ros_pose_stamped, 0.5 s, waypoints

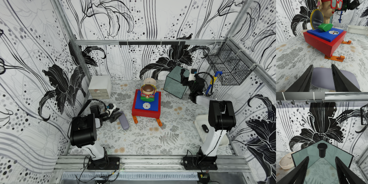R 579 -298 239, 99 12 -4, 12 -99 0, 69. L 326 231 98, 51 -82 -26, -85 -53 1, 44. Camera -137 80 901, 63 1 -77, 0 -100 -1
right_pose: {position: {x: 0.5786, y: -0.2977, z: 0.2389}, orientation: {x: -0.720, y: -0.045, z: -0.691, w: 0.042}}
right_gripper: {position: 0.0691}
left_pose: {position: {x: 0.3264, y: 0.2308, z: 0.0984}, orientation: {x: 0.697, y: -0.383, z: 0.527, w: 0.300}}
left_gripper: {position: 0.0438}

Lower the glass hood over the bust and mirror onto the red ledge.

right_pose: {position: {x: 0.5865, y: -0.2965, z: 0.2373}, orientation: {x: -0.721, y: -0.047, z: -0.690, w: 0.044}}
right_gripper: {position: 0.0698}
left_pose: {position: {x: 0.3273, y: 0.2314, z: 0.1002}, orientation: {x: 0.697, y: -0.383, z: 0.529, w: 0.297}}
left_gripper: {position: 0.0452}
